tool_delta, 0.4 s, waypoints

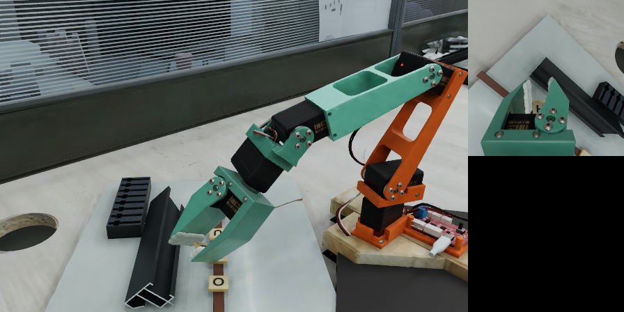R -37 228 322, -61 78 -17, -61 -32 72, 16. Camera 298, 0 42 91, 100 1 0

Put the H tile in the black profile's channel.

R493524495486511526486
